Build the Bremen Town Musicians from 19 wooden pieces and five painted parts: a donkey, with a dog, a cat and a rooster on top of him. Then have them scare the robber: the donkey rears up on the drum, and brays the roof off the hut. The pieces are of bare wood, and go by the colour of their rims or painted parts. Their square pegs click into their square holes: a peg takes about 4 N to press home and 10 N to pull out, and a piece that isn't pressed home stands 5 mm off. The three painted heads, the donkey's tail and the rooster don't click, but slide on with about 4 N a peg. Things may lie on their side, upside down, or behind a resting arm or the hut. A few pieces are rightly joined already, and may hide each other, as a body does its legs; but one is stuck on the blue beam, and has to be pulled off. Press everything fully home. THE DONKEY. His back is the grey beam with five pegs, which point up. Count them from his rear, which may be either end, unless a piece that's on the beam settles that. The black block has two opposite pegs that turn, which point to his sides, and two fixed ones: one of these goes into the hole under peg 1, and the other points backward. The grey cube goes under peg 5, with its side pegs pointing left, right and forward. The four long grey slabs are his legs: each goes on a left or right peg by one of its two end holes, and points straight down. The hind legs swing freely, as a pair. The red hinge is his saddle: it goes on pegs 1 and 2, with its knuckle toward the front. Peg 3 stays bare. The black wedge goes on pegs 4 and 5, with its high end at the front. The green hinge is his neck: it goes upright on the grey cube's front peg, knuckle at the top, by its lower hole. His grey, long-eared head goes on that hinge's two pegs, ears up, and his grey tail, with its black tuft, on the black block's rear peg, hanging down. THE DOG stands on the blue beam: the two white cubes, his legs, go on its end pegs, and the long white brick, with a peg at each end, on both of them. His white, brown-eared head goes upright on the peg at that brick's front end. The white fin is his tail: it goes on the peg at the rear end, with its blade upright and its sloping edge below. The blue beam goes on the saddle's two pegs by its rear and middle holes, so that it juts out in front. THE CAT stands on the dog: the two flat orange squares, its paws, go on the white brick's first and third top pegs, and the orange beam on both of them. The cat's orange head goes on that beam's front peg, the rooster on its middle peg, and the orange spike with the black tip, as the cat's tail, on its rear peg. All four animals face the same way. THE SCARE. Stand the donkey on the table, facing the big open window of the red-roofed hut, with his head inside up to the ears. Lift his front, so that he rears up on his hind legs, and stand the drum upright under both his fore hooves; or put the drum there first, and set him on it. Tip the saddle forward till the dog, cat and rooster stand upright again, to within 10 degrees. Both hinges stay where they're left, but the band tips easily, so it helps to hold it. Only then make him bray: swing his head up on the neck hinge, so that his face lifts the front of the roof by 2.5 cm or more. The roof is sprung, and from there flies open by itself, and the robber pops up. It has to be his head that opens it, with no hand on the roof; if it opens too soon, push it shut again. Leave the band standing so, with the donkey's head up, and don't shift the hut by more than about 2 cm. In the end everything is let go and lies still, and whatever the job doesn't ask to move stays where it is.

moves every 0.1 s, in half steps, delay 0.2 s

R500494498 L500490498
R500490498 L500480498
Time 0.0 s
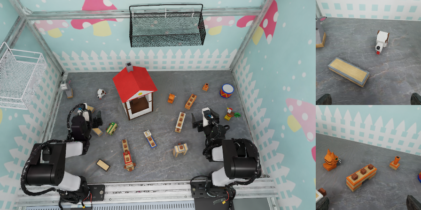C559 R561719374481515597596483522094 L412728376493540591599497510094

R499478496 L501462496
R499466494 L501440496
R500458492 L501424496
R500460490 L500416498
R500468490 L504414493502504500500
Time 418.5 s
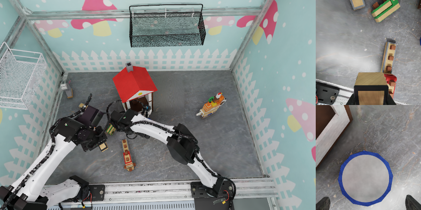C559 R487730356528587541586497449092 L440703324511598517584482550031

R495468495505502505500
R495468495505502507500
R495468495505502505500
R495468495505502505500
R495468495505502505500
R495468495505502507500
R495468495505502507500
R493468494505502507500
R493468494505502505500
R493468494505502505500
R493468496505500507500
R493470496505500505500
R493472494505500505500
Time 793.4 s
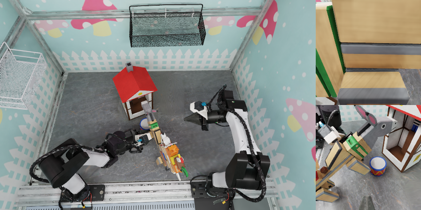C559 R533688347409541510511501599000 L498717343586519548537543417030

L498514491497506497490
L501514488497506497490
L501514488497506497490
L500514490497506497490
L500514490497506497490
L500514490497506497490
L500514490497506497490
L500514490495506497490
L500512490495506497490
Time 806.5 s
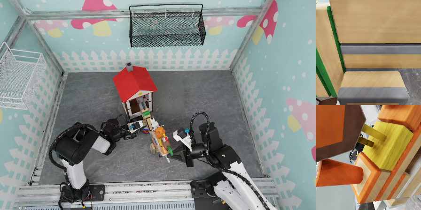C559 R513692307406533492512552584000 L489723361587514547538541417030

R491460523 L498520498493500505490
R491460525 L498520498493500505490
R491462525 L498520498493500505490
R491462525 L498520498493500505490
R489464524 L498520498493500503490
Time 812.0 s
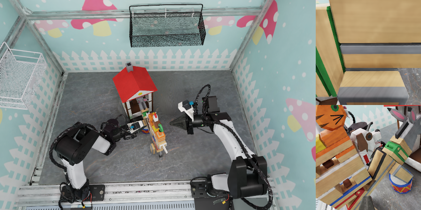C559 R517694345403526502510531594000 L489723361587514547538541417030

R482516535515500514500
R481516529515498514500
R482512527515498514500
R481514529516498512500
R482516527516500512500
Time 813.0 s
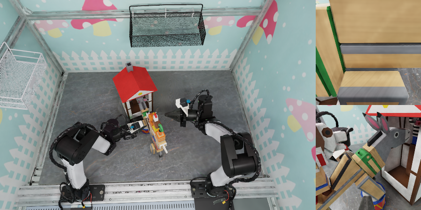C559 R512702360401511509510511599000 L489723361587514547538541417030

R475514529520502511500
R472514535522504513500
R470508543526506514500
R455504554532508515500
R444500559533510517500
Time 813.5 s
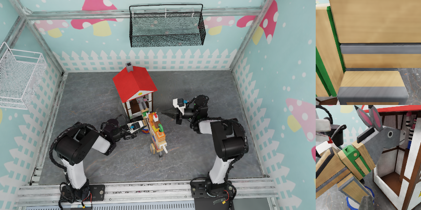C559 R508707367400504508508500600000 L489723361587514547538541417030

R451494547527510516500
R444488539523510515500
R446484533519512514500
R444484531517512514500
R448492521510510510500
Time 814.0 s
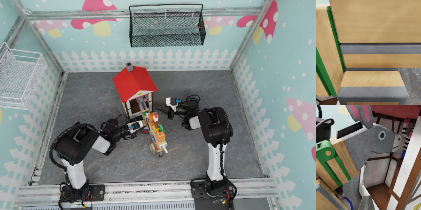C559 R498710375400495507508483598000 L489723361587514547538541417030

R459496520505512507500
R465494519503512507500
R472496516501512506500
R476502515497510503500
R479506514495510503500
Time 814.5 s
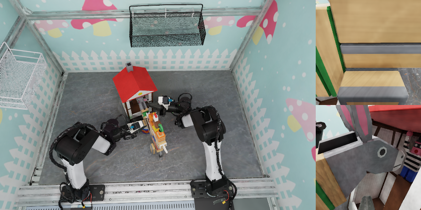C559 R488707378401490507509475596000 L489723361587514547538541417030

R479504514495510503500
R479506514495510503500
R479508512494508501500
R483510513494508501500
R489510512494508501500
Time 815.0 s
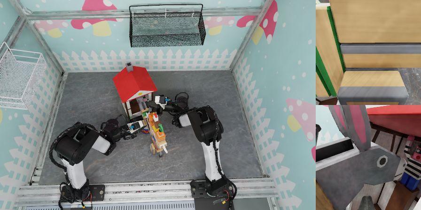C559 R485706378401489508510473596000 L489723361587514547538541417030

R492512510494508501500
R494512509494508501500
R494512509494508501500
R494510509494508501500
R494510507493508503500
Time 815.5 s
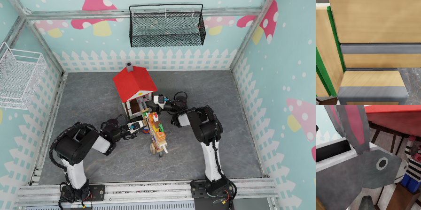C559 R483706379401489508510473596000 L489723361587514547538541417030

R494510507493508503500
R494510507493508503500
R494508507494508501500
R496506507496508501500
R496506507496508501500
R497506505495508503500
R497506505493508503500
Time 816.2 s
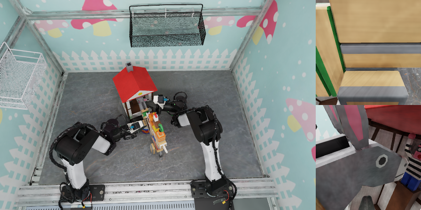C559 R483707379401489508511474596000 L489723361587514547538541417030

R497506505493506503500
R495504505495506503500
R495506505495506503500
R497506505495506503500
R495504505495506503500
R495504505495506503500
R497502505495506503500
R495502505495506503500
R497502505495506503500
R497502505495506503500
R495502505495506503500
R495502505495506503500
R495494503493508505500 L497518497493500505490
R496488499493508505500 L495536493486500507490
R494482499490508506500 L492554488479500512490
R493476494487508505500 L489572483472498514490
R493466494489506506500 L489570483474498515490
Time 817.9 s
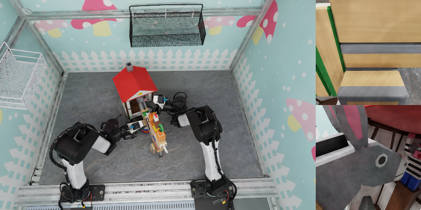C559 R483707379401489509511475596000 L489723361587514547538541417030

R493454494492506507500 L489568483475498513490
R497444497498506508500 L489568485475498513490
R497440497500506508500 L489568485475498513490
R497442497502506509500 L489568485475498513490
R497440497505506507500 L489568485475498513490
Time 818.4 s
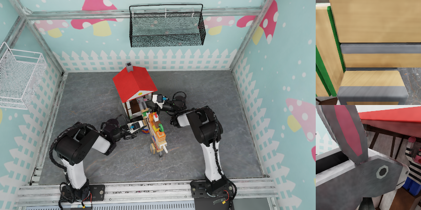C559 R482704378401489509511477597000 L489723361587514547538541417030

R495434495507506508500 L489568485475498513490
R493426492508506508500 L489568485475498513490
R492424488512504509500 L489568485475498513490
R491424486514504509500 L489568483475498513490
R490426481514502509500 L489568483475498513490
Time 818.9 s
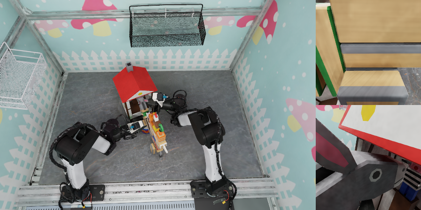C559 R482700379401488510512477597000 L489723361587514547538541417030

R490426479514500509500 L489568485475498513490
R491426476514500509500 L489568485475498513490
R491424474514498509500 L489568485475498513490
R492426472514498509500 L489568483475498513490
R494430470515498507500 L489568485475498513490
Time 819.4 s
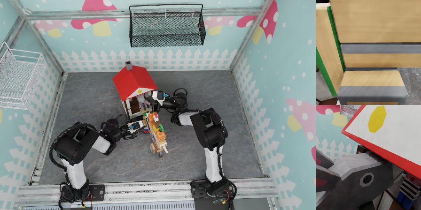C559 R482695378401487509513475596000 L489723361587514547538541417030

R493440474513498507500 L489568485475498513490
R495448476511498506500 L489568485475498513490
R494458480508500508500 L489568483475498513490
R494460482507500508500 L489568483475498513490
R494460482507500508500 L491560486477498511490
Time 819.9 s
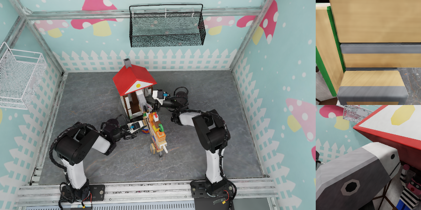C559 R482691376401486508511472595000 L489723361587514547538541417030

R494460482507500508500 L490554488479498512490
R494462482507500506500 L492548490481498510490
R494462482507500506500 L492542492484498509490
R494462482507500508500 L493538492486498507490
R494462482507500508500 L493532494489498506490
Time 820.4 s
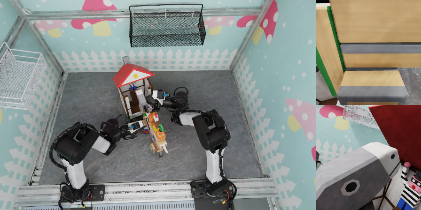C559 R482691376401486508511472595000 L489723361587514547538541417030

R494460482507500508500 L493536492486500507490
R494460482508500508500 L493536494486498507490
R494460482508500508500 L495536493486500507490
R494460482508500508500 L495536493486500507490
R494462482508500508500 L495536493486500507490
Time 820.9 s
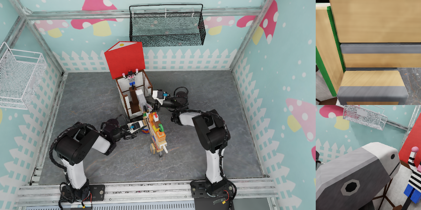C559 R482691376401486508511472595000 L489723361587514547538541417030

R494460482508500508500 L495536493486500507490
R495462485507500506500 L495536493486500507490
R497464485507500506500 L495536493486500507490
R497466487505502505500 L495536493486500507490
R497470487505502505500 L495536493486500507490
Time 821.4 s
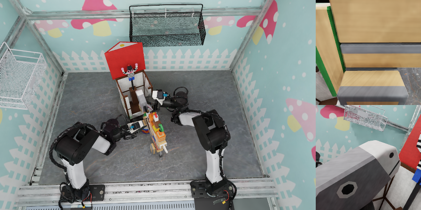C559 R482690375401486507511471595000 L489723361587514547538541417030

R496472489505502505500 L495536493486500507490
R496474489505502505500 L495536493486500507490
R496474489505502505500 L495536493486500507490
R496474489505502505500 L495536493486500507490
R496474489505502505500 L495536493486500507490
R496474489503502505500 L495536493486500507490
R498478491 L495536493486500507490
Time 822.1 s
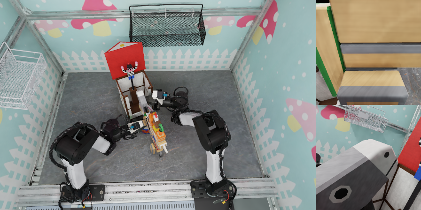C559 R481689375401485507511470595000 L489723361587514547538541417030

R499486494 L495536493486500507490
R499496496 L495536493486500507490
R501498496 L495536493486500507490
L495536493486500507490
R501498496 L495536493486500507490
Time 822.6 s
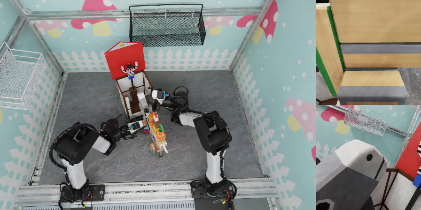C559 R481686374402484507512469594000 L489723361587514547538541417030

L495536493486500507490
L495536493486500507490
L495536493486500507490
L495536493486500507490
L495536493486500507490
L495536493486500507490
L495536493486500507490
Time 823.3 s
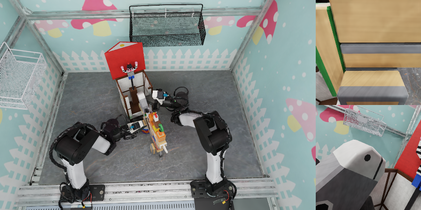C559 R481686374402483508513468594000 L489723361587514547538541417030

L495536493486500507490
R510506502 L497510497498500502490
R519510506 L500482502507500497490
R534514505 L501466504514500493490
R547518508 L502450509519500490490
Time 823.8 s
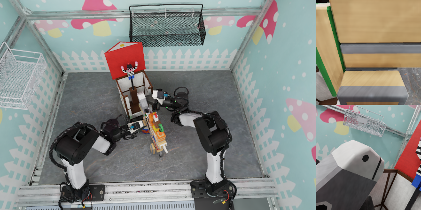C559 R481685374402483508513469594000 L489723361587514547538541417030

R560524507 L502450509519500490533
R570526507495502497500 L502450509519500490533
R580524507487508495500 L503450507519500490528
R589522505481512494500 L502448509521498490500
R594520502475516492500 L497444505521498488500
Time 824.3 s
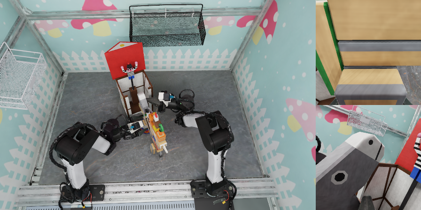C559 R489688372402483507511470595000 L489723361587515547538541417061

R596524503471518492500 L489444502521498488500
R570526507473514492500 L489442502521498488500
R563532512473512494500 L475436494523498489500
R563538512471512494500 L461428489525500487500
R566544508471510494500 L442420477525500489500
